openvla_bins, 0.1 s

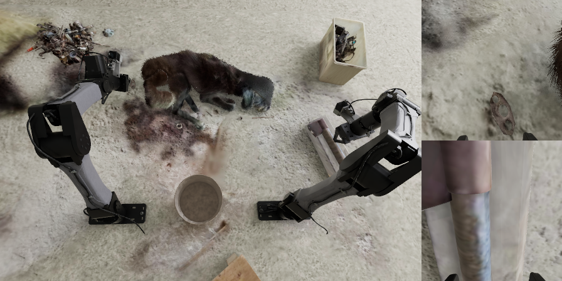R 518 -14 792, 0 32 95, 95 -30 11, 56. L -379 -265 880, 8 -39 92, 99 16 -1, 44. Camera 818, 4 -34 -94

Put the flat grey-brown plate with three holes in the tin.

128 127 126 128 128 128 154 128 128 128 129 128 128 122
